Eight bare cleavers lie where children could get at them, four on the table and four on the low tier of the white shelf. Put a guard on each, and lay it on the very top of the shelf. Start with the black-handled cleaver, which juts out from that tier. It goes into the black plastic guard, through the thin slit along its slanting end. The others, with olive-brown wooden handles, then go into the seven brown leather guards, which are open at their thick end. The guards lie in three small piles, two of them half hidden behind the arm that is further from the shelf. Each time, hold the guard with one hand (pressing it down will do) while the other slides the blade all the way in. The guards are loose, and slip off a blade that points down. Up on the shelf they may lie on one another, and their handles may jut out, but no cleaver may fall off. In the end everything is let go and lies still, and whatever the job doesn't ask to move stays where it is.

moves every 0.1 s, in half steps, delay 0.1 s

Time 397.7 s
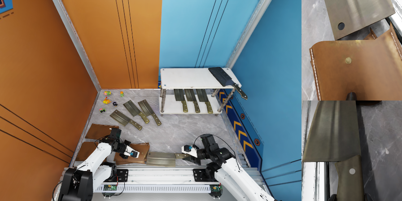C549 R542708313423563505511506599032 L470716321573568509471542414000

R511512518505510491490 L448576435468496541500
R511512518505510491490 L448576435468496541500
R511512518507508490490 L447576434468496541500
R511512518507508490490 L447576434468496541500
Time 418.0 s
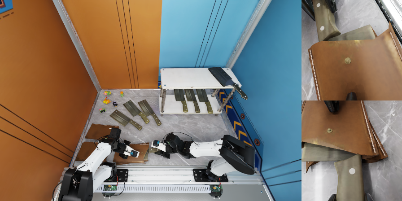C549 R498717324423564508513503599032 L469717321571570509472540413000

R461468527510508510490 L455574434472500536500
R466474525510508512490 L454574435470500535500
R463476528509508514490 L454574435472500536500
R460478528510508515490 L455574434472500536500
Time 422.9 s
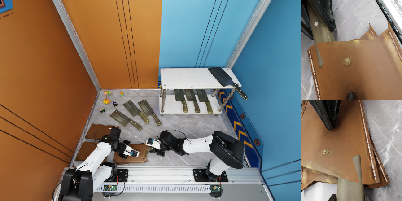C549 R490717326422562504509504599032 L469715322570571509471539413000

R489476512509502511490 L504418493497506503500
R489476512509502511490 L508400486495510506500
R493454513511502521490 L513404477492516509500
R499432516514502529490 L513418471489518512500
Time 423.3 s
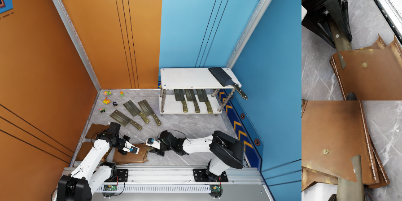C549 R490717326421562504509505599032 L471699324570571509466544417000

R505416521514506543490 L512446467486518512500
R504402528515508555490 L509464470486516512500
R505390556518518560490 L503488476488510510500
R509378579522528561490 L498498482490504507500
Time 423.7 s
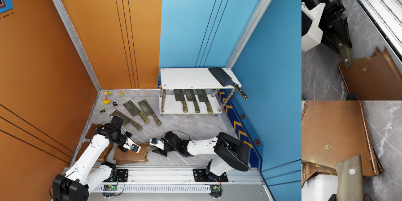C549 R496715328417555509514506599032 L474691321568574500457539419000

R513368597528536561490 L495502487495500506500
R521364607530542558490 L496500493
R529364609532546554490 L497500494
R538368612533550550490 L497498494
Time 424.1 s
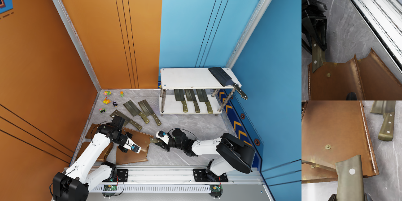C549 R501707341413541527532506594032 L473691320566575498456537418000

R551360607534552548490 L498498496
R560352603536554547490 L498498496
R574328585540550545490 L498498496
R585310570543546545490 L498498496
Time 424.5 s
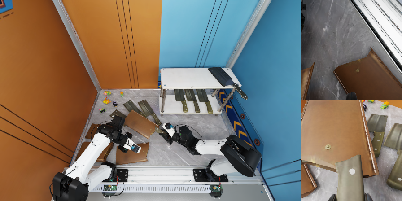C549 R511697354418528550554505584032 L473691320566575498456537418000

R586304539541536541490 L498498496
R585316514534526534490
R585336491525516526490
R583350481519512518490
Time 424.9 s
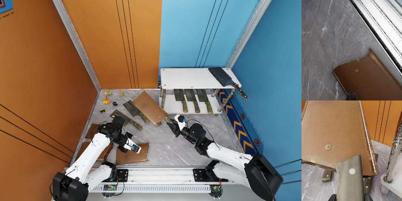C549 R524672358424507565565502576032 L473691320566575498456536418000

R584354486515510511490
R584348488513510509490
R591350500512514505490
R594360505510518501490
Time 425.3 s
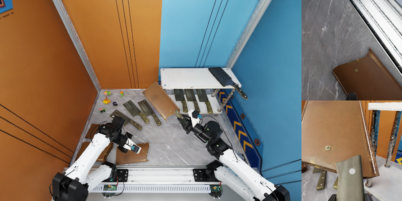C549 R539654357429504571571503571032 L473691319566575498456536418000

R597374516506520497490
R600384522503522494490
R602390529501526490490
R602394532501526487490
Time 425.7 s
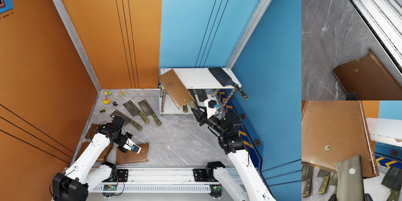C549 R558638363442508581581505558032 L473691319566575498456536418000

R603404539498530485490
R606412544495534485490
R605424546492536485490
R605428546494538483490
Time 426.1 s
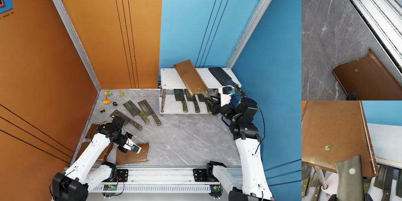C549 R576629372458520588591507542032 L473691319566575498456536418000

R605446549488542483490
R608462551485544484490
R578472534491534486490
R547474514501522487490
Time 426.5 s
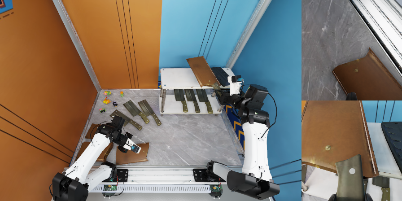C549 R591627380475534591597509523032 L473691319566575498456536418000

R521466498509512487490
R513450495518506487490
R510440498522504485490
R508436500524502486490
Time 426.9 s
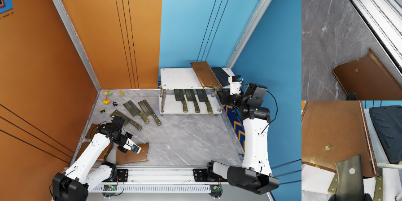C549 R593631380479540589598510519032 L473691319566575498456536418000

R507434501524502486490
R507434501526502486490
R509432503526502486490
R509434503526502486490
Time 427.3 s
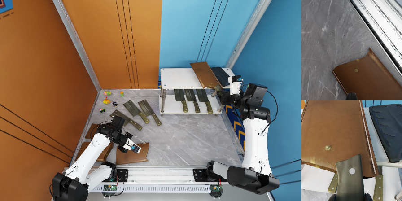C549 R593631379479541589598510519032 L473691319566575498456536418000

R507434504526502486490
R507434504526502486490
R507434504526502486490
R509434503526502486490
R509434503526502486490
R507434504525502488490
R507434504525502488490
R507436504525502488490
R507440504524502489490
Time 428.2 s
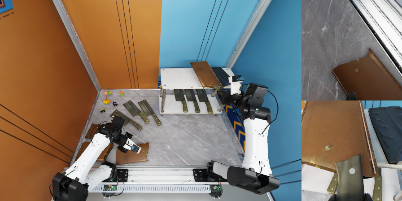C549 R593630379479540589598509519032 L473691319566575498456536418000

R507444504524502489490
R507444504524502489490
R506444503524502489490
R507444504524502489490
R507444504524502489490
R507444504524502489490
R529460519509510487490
R551476534494520483490
R555502540483522486490
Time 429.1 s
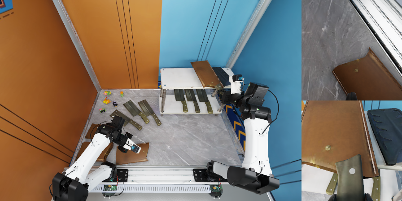C549 R595627381483540590598506516032 L473691319566575498456536418000

R552542541474522490490
R535568524470516494490
R522566512472512495490
R510532510486506495490
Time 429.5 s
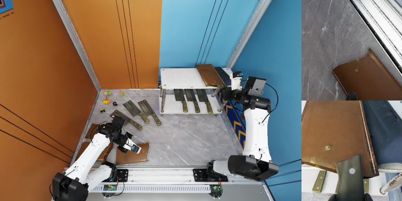C549 R602634385492552585600504507032 L473691319566575498456536418000

R507522510490504496490
R508524515491504497490
R506524520491504497490
R508524518490504499490
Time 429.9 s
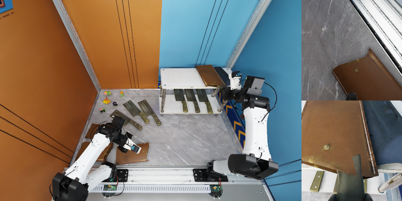C549 R601634386493553585600503507032 L473691320566575498456536418000

R506524517492504500490
R508524512492504500490
R507526510492504500490
R507524510492504500490
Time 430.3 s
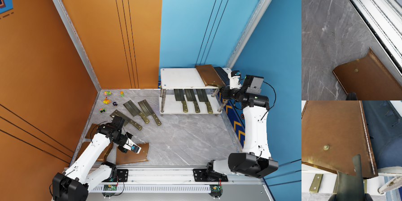C549 R601634387493553585600503507032 L473691320566575498456536418000

R507524510492504500490
R507524510492504500490
R507524510492504500490
R509524508492504500490
R507524507492504500490
R507524504492504500490
R506524503492502500490
R506522503493502502490
R506522503493502502490
R506524503492502500490
R506524503492504500490
R506524503492504500490
R506524503492502500490
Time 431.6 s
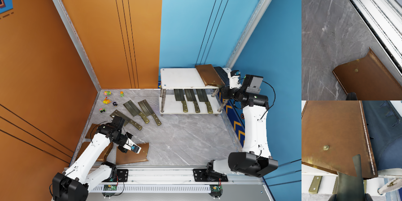C549 R602634388493553585600502507032 L473691320566575498456536418000

R506524503493502502490
R506524503493502502490
R506524503492504500490
R506524503492504500490
R506524503493502502490
R506524503493502502490
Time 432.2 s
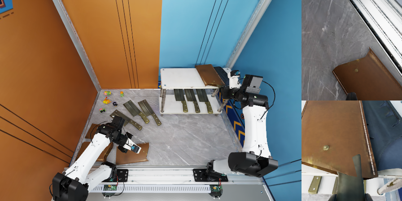C549 R601634388494553585600502506032 L473691320566575498456536418000

R506524503493502502490
R506522503489502500490
R507520504485502502490
R506522508485502502490
R505524510486502501490
R502526507489502500490
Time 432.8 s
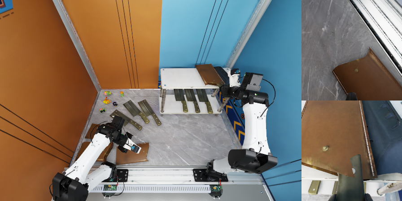C549 R602634390493554584600502506032 L473691320566575498456536418000

R502526507489502500490
R502526504489502500490
R501526501490502502490
R501528499490502502490
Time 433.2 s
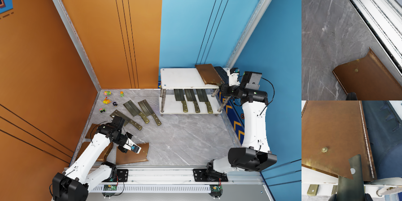C549 R602633391494555583600502506032 L473691320566575498456536418000

R501526499490502502490
R501526499490502502490
R503526497490502502490
R503526497490502502490
R503526497490502502490
R501526499490502502490
R503526497490502502490
R501526499490502502490
R503526497490502502490
R503526497490502502490
R501526499490502502490
R503526497490502502490
R503526497490502502490
R501526499490502502490
R501526499490502502490
R501526499490502502490
R501526499490502502490
R501526499489502503490
R500526497492502503490
R500524497492500503490
R500524497490500505490
R500526497490500505490
R501526496492502503529
R503524497490502502529
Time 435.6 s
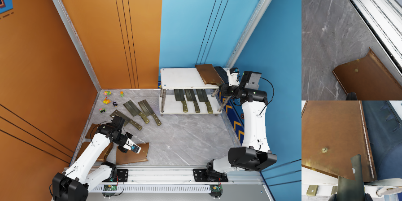C549 R602634391494555583600501506034 L473691320566575498456536418000

R501524496490502502525
R501522496492500503500
R500516492493500502500
R500516492493500502500
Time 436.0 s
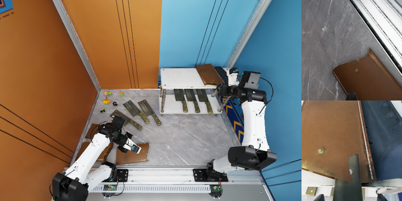C549 R602635392495556583600502505059 L473691320566575498456536418000

R498516493493500502500
R498516490493500502500
R498516490493500502500
R499496477493500502500
R501474463493500502500
R497450429493498502500
R491438401493496502500
R459470380493494502500
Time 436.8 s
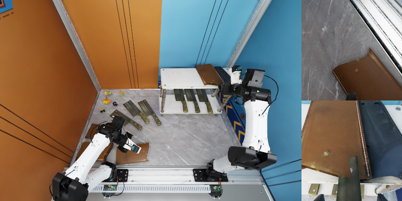C549 R603626387496555584600501504059 L473691320566575498456536418000

R420498368492488500500
R389530375492484500500
R382548395493486502500
R393578430492492500500
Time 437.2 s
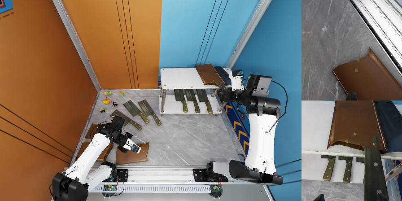C549 R586624369487554584599501514059 L473691320566575498456536418000

R407592460494496500500
R418596489497500500500
R425592504503504500500
R428586515507504501500
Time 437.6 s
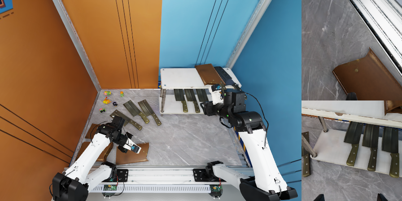C549 R566642363479558578597502525059 L473691320566575498456536418000

R430584520510504501500
R430582525511504502500
R427580528513502504500
R426580532512500505500
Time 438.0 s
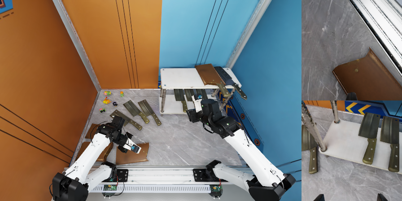C549 R551659364476558577595501530059 L473691320566575498456536418000

R424584538510498504500
R422586542510496504500
R420586545509496505500
R420584548509494505500
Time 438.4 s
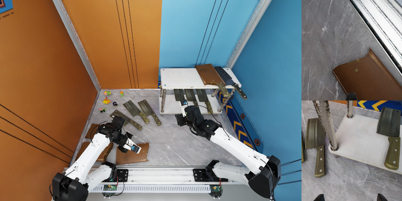C549 R537676369472558576594500535059 L473691320566575498456536418000

R418582553509494505500
R418582553509492505500
R418582553506490505500
R418582553506490505500
